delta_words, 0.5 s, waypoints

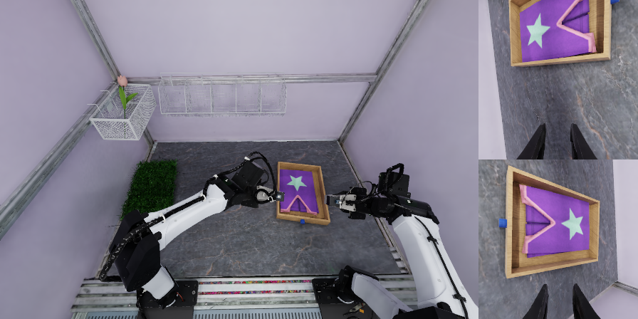R 354 614 318, -36 75 55, 11 -55 83, 25. L 77 630 357, 45 78 42, -14 53 -84, 25. Camera 790, 0 77 64, 100 0 0

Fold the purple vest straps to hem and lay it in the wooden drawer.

R away 1 tipaway 0 open 1 L up 21 away 2 tipaway 2 cw 1 tipright 2 open 1
